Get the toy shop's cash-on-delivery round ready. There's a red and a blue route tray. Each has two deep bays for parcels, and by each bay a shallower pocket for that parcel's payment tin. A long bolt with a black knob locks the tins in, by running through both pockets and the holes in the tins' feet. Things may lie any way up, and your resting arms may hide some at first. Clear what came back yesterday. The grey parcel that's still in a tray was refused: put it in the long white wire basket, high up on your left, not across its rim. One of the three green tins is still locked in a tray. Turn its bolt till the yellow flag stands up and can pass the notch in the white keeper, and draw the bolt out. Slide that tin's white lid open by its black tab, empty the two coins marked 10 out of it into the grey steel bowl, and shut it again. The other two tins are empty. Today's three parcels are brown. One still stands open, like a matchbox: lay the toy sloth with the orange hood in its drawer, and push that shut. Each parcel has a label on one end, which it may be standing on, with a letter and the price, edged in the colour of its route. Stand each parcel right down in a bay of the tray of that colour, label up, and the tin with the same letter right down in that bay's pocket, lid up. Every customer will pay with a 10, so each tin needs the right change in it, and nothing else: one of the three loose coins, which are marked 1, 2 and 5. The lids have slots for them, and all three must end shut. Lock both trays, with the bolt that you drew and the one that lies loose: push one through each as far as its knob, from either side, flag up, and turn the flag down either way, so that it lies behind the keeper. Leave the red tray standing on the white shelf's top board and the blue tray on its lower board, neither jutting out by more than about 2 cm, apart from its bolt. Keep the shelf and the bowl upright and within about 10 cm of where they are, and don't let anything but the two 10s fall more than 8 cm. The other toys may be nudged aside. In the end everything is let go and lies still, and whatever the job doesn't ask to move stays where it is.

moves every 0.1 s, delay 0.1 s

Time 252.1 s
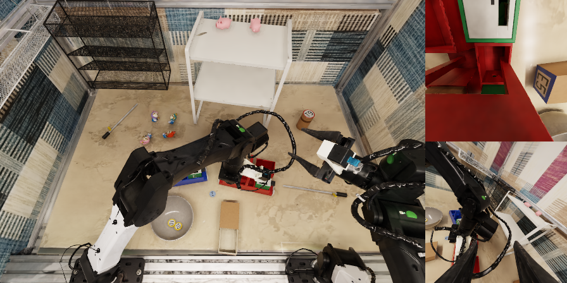C559 R548608316420510559547450572059 L515672320500600500477500403042

L494463495502502498500
L482469486503504497500
L474468479505507494500
L468474474505509494500
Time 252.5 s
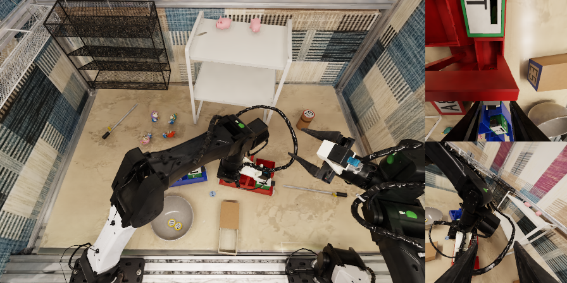C559 R548608316420510559547450572059 L509668316497600498475497403042

L474482478506511492500
L483492485506510493500
L492506492505509495500
L501510499504508495500
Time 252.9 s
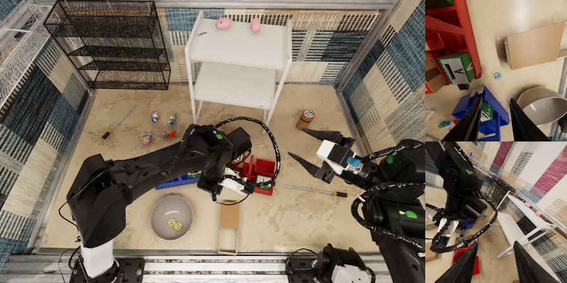C559 R548608316420510559547450572059 L499667309499600499466499406042

L505510502504507495500
L505508503504505496500
L504507501503504497500
L503504501502503497500
